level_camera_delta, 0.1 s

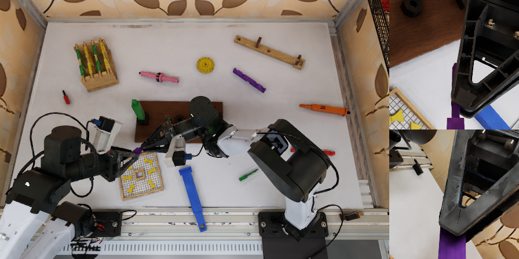R -132 699 193, -93 6 -37, -27 -81 52, 9. L -170 689 166, 70 62 36, 71 -53 -46, 31. Camera 856, 0 94 33, 100 0 0

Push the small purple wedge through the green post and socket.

R500500500500500500491 L500500500500500500469
